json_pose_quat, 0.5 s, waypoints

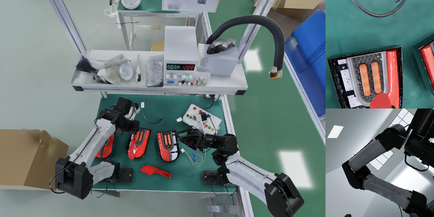R 110 -36 304, -1 95 30, 62 24 -74, 54. L 208 172 139, 19 -30 -93, -29 -93 24, 18. Camera -147 31 971, 50 1 -86, 2 -100 1
{"right": {"position": [0.110, -0.036, 0.304], "rotation": [0.761, -0.557, -0.199, -0.265], "gripper": 0.054}, "left": {"position": [0.208, 0.172, 0.139], "rotation": [0.140, 0.974, -0.133, 0.115], "gripper": 0.018}}

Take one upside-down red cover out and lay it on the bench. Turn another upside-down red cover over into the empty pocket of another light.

{"right": {"rotation": [0.762, -0.557, -0.198, -0.265], "gripper": 0.055}, "left": {"position": [0.170, 0.098, 0.246], "rotation": [0.351, 0.900, -0.198, 0.165], "gripper": 0.012}}
